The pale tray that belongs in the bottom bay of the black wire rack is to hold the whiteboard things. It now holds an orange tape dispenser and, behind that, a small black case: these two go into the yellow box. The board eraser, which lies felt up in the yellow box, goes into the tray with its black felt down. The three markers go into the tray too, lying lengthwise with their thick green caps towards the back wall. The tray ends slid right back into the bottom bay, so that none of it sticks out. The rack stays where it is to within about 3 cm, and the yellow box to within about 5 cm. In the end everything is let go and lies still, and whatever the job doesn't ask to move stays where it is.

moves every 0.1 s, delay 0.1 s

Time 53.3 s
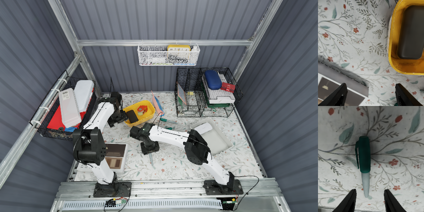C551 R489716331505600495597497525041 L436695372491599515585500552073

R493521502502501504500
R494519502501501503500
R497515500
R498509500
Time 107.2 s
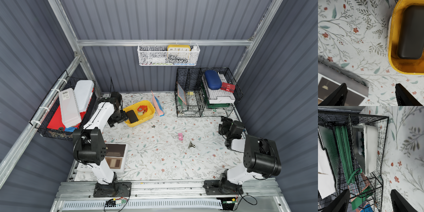C551 R609702383505541591498591459060 L436695372492599515585500552073

done
